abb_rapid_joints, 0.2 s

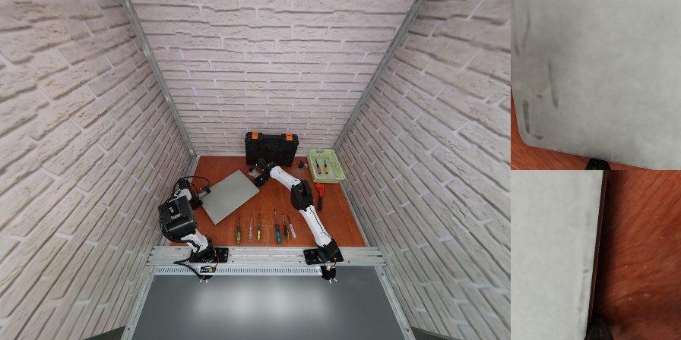R joints 30 149 133 -58 -18 -9, 436 55 14, 4 41 -91, 72 -64 -26, 0. L joints 27 94 51 -32 6 74, 293 439 17, 26 4 -96, -71 -67 -22, 0. Camera -122 65 892, 62 0 -78, 0 -100 1
T_ROB_R: MoveAbsJ [29.5,148.7,132.8,-57.5,-18.3,-9.0], vmax, fine, tool0;
T_ROB_R: g_MoveTo 0.0;
T_ROB_L: MoveAbsJ [27.3,94.0,50.9,-31.7,5.5,74.0], vmax, fine, tool0;
T_ROB_L: g_MoveTo 0.0;

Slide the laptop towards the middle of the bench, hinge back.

T_ROB_R: MoveAbsJ [29.3,147.6,132.4,-65.1,-16.8,-5.3], vmax, fine, tool0;
T_ROB_L: MoveAbsJ [22.7,97.7,55.6,-29.6,11.1,74.8], vmax, fine, tool0;
